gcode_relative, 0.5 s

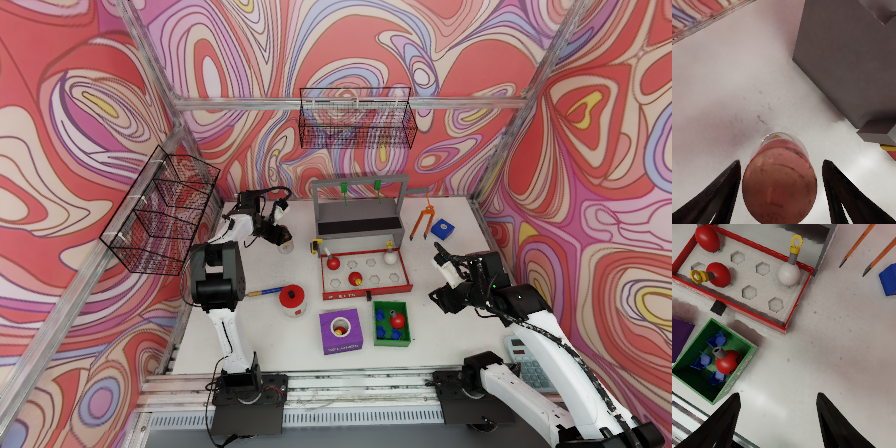R 206 -231 175, 49 27 -83, 49 -87 1, 64. L 485 261 98, 43 -40 -81, -61 -79 6, 71. Camera -140 69 891, 64 -1 -77, -2 -100 -1

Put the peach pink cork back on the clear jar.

T1 G91 G1 X0.0 Y0.0 Z0.0 A0.0 B0.0 C0.0 S64.6
T2 G91 G1 X0.0 Y0.0 Z-0.2 A-0.1 B0.2 C0.1 S72.3
